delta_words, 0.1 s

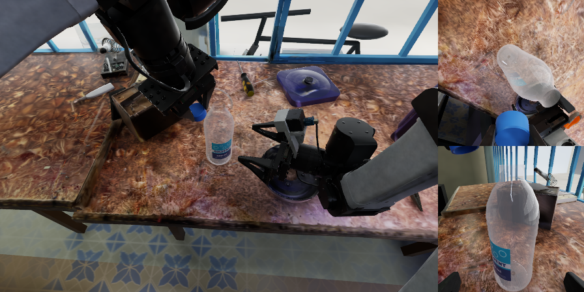R 69 388 286, -92 8 39, 39 2 92, 93. L -40 273 273, 21 96 20, 71 -29 64, 29. Camera 486, 0 81 58, 100 0 0

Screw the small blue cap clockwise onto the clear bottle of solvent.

R right 0 tipaway 0 open 1 L left 2 up 3 near 1 tipleft 1 close 10
